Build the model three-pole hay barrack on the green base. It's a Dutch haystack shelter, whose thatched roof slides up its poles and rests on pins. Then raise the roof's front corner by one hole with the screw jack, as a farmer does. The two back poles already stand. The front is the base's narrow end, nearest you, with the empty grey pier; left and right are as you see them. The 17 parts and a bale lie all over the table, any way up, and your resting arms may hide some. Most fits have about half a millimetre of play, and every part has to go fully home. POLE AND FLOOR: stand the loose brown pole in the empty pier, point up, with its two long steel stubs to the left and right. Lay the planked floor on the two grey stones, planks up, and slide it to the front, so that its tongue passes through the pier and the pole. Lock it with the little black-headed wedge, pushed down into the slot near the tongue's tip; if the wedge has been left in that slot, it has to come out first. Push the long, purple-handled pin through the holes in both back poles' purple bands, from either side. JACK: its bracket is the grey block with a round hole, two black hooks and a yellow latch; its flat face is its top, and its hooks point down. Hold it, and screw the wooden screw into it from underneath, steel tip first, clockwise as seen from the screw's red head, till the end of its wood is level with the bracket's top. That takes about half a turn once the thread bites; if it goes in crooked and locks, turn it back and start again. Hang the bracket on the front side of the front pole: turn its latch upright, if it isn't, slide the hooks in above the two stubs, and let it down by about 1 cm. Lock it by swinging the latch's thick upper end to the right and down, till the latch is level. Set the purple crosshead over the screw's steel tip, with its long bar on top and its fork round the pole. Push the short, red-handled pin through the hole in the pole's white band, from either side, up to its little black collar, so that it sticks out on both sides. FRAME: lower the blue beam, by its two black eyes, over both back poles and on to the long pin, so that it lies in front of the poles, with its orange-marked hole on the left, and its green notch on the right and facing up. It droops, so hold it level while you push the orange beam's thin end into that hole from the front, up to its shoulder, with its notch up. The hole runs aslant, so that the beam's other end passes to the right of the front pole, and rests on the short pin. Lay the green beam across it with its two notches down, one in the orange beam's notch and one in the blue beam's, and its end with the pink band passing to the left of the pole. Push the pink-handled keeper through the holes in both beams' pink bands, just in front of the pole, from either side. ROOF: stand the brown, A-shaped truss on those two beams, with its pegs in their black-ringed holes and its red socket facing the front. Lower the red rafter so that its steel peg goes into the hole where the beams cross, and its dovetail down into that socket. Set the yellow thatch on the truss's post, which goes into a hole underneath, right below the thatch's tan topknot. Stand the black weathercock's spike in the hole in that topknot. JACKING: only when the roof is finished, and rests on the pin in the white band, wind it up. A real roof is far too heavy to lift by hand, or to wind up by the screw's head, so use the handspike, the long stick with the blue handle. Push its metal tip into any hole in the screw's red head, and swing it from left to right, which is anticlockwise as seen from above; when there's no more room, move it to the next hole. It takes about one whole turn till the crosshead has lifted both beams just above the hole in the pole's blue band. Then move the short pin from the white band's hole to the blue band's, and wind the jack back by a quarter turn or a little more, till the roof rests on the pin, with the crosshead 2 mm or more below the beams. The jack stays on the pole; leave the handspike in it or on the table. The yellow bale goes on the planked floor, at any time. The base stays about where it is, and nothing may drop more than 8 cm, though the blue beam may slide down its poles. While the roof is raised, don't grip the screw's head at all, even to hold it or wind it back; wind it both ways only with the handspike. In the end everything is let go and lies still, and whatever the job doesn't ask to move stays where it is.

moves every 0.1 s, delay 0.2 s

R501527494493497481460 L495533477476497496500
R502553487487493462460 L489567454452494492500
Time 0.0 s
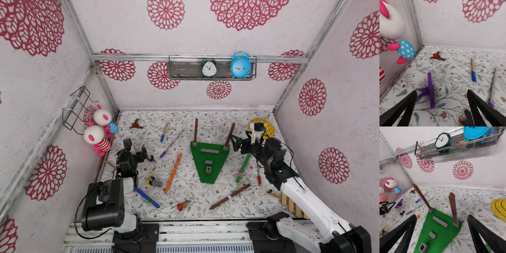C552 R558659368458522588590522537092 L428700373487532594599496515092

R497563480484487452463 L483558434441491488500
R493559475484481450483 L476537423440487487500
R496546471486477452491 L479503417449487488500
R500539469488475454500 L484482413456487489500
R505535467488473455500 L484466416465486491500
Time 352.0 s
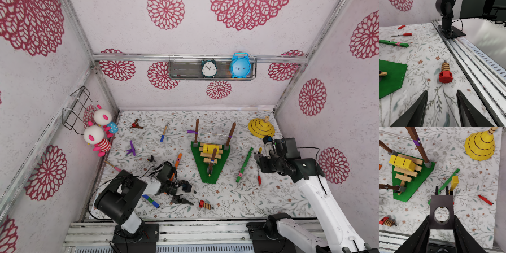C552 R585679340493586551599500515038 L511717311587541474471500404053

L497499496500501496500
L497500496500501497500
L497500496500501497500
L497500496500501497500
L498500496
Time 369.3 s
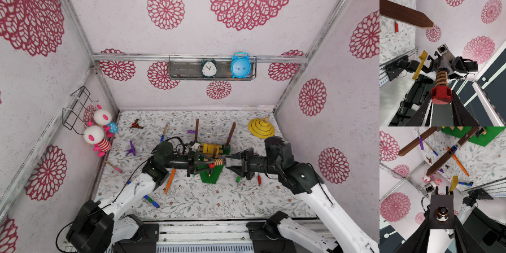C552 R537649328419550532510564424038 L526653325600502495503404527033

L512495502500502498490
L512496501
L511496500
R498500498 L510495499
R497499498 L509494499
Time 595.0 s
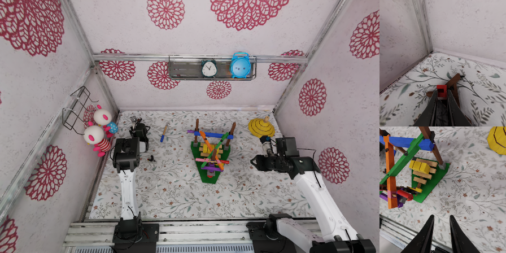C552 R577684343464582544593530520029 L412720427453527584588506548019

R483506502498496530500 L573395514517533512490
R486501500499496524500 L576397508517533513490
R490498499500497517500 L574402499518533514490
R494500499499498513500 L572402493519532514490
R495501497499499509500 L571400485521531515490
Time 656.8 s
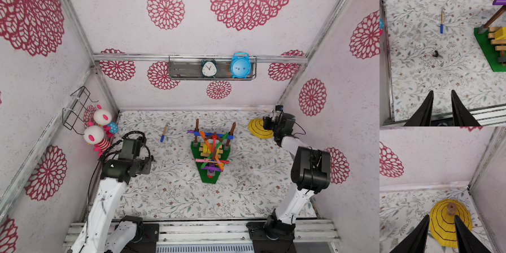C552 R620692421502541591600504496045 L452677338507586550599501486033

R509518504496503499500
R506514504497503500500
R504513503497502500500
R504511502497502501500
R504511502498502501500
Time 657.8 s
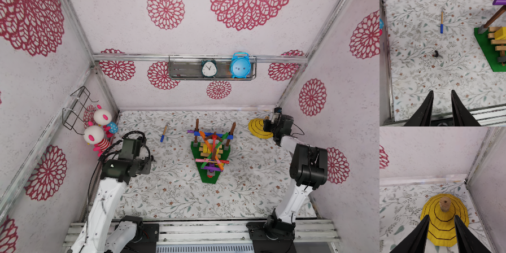C552 R623699422506546588600501492045 L452677338507586550599501486033

hold
hold
R502508508499504500500
R505517516497507499500
R504520519497506500500
R499519516497503500500
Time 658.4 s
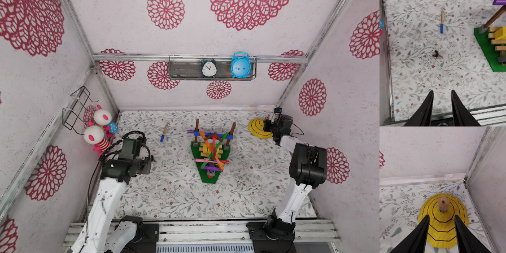C552 R625700423509547588599501489045 L452677338507586550599501486033

R496514513
R496509514
R496506513
R495507512
R494506507
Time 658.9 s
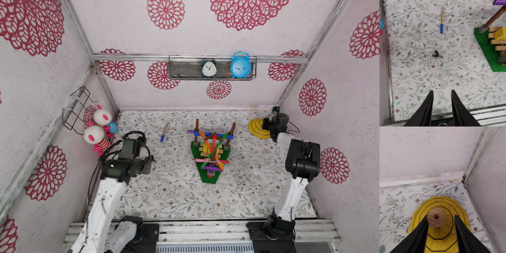C552 R627706430513548587599500485045 L452677338507586550599501486033

R493505503
R493504500
R493503500
R493503500
R493503500
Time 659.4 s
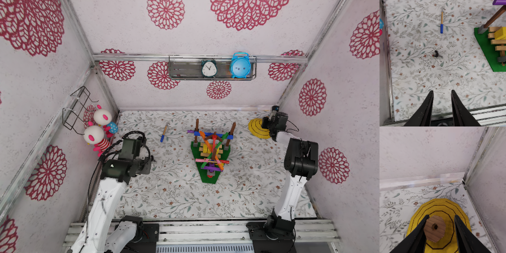C552 R628707432513548587599500485045 L452677338507586550599501486033

R494503500
R496503500
R499502500
R500502499
hold
hold
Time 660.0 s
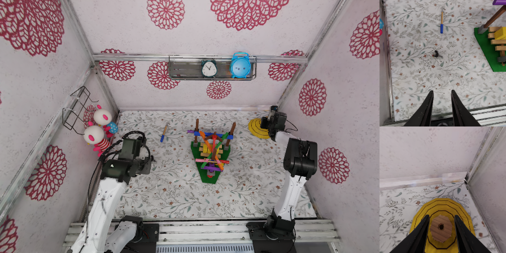C552 R626707433512549586599500486045 L452677338507586550599501486033

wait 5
R500501500500500500460
R500501500500500500460
R500501500500500500475
R501501500500500500474
R501501500500500500474
hold
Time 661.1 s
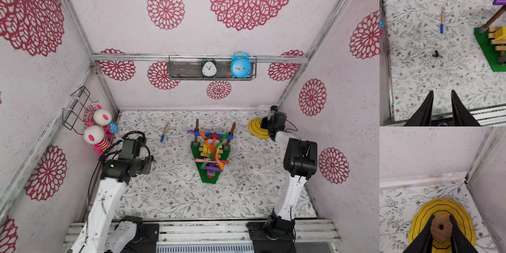C552 R626708433512549586599500486026 L452677338507586550599501486033

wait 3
R499490497498500501490
R498479494496500501490
R495467496497499501490
R492456498499498501490
R487449499501497500490
R482443501504496499490
R479436503507495499490
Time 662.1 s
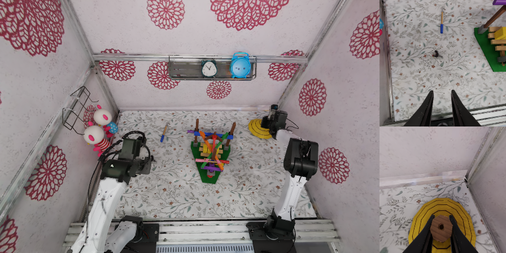C552 R626706432512553584599501486026 L452677338507586550599501486033

R478429505509495498490
R480424506511495498490
R480422506512495498490
R480424504512494498490
R479425502511494498490
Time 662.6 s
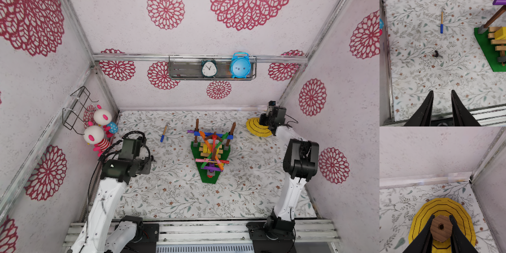C552 R619700432508556582599501489026 L452677338507586550599501486033

R478426500511494498490
R477426499511494499490
R477425498511493499490
R477424498512493499490
R477425496512493499490
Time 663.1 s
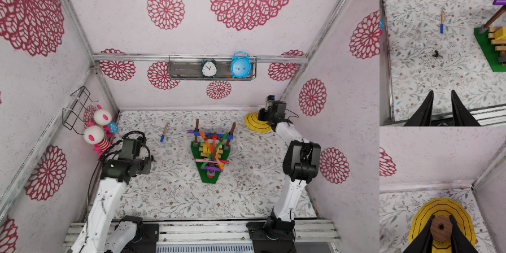C552 R613689432505554584600501493026 L452677338507586550599501486033

R476425494512493499490
R475425493512493498490
R475425492512493498490
R476425491512493498490
R477425489512493499490
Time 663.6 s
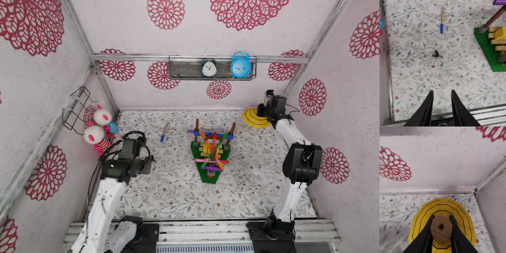C552 R607678432501552586600501498026 L452677338507586550599501486033

R477425488512493499490
R477426486511493499490
R476426485512492498490
R476427484512492498490
R477428482512492498490
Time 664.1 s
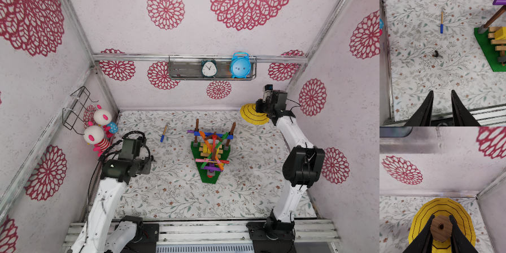C552 R600668430497549587600501503026 L452677338507586550599501486033

R477428481512493499490
R477428480512493499490
R477429478512493499490
R477429477512493499490
R478430476511493499490
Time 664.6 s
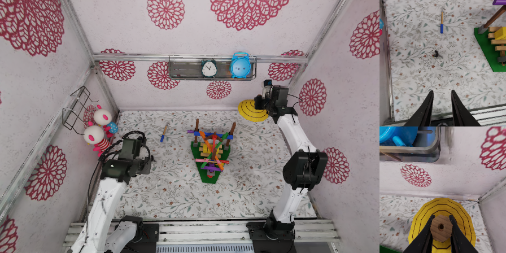C552 R594657427492547588600501508026 L452677338507586550599501486033

R478430475512493499490
R478431474512492499490
R478433472511492499490
R479433471511492499490
R479433470512493499490
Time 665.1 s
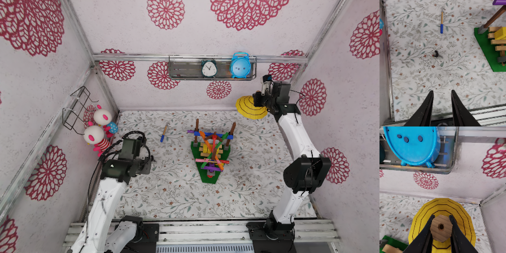C552 R587647422488545588599501514026 L452677338507586550599501486033

R479435468512493499490
R480435467512493500490
R480435467512493500490
R482432467513493500490
R483430468515493500490
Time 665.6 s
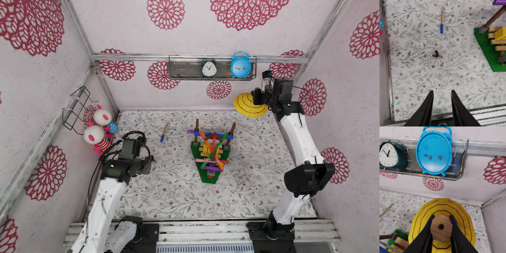C552 R581637416483543589598500519026 L452677338507586550599501486033

R487439472514494500490
R491449476512496499490
R493457481511496499490
R494461483510497499490
R495461484510497499490
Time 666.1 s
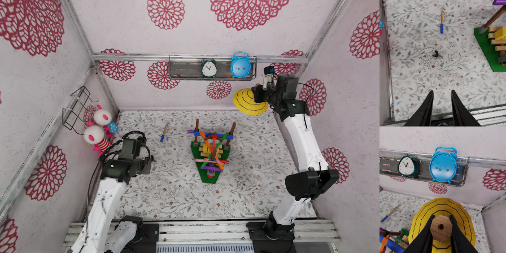C552 R578628412480538590598500522026 L452677338507586550599501486033

R495461484510497500490
R496463485510497500490
R497471488508498500490
R498484495505499500490
R498497502
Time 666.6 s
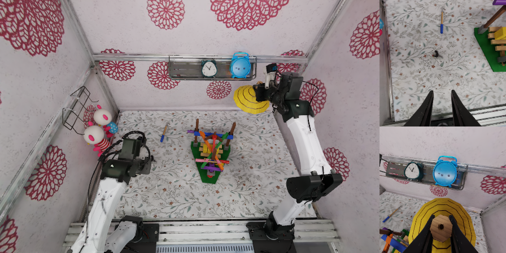C552 R577621408478533592597498524026 L452677338507586550599501486033

R499506506
R500509506
R500508506
R501509506
R501509505
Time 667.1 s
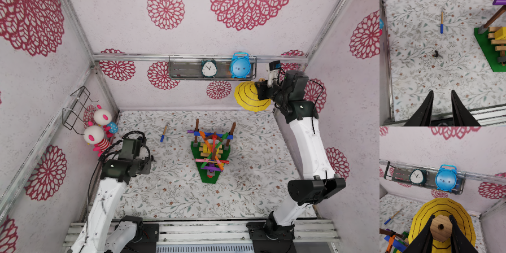C552 R576616407477529593597497525026 L452677338507586550599501486033

R501509505
R501507503
R501505502
R501503501
R501503500
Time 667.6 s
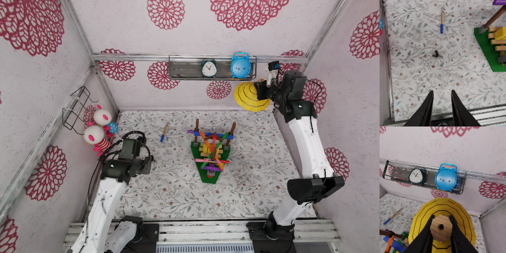C552 R576618408477529593597497525026 L452677338507586550599501486033

R501503500
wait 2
R501498499
R501498499
R501498499
hold
R501498499
hold
R495495492499498500490
R491492484498497500490
R488486477498496500490
R485478472500495500490
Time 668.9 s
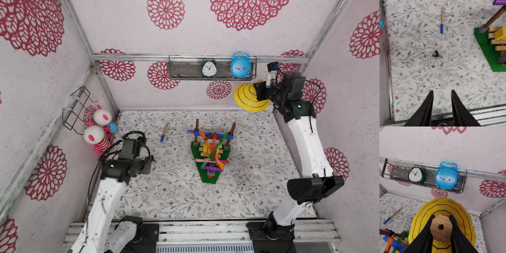C552 R576619408477531592597497525026 L452677338507586550599501486033

R484472468502494500490
R485469465503494500490
R486467463504494500490
R486467463504494500490
R486469463504493500490
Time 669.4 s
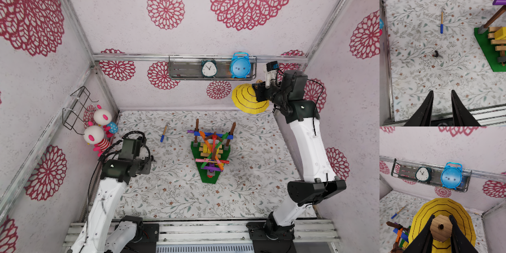C552 R572615402474532591596497529026 L452677338507586550599501486033

R486471464504492499490
R483475466504491499490
R480477468504490499490
R475489475501489498490
R473499481499488498490
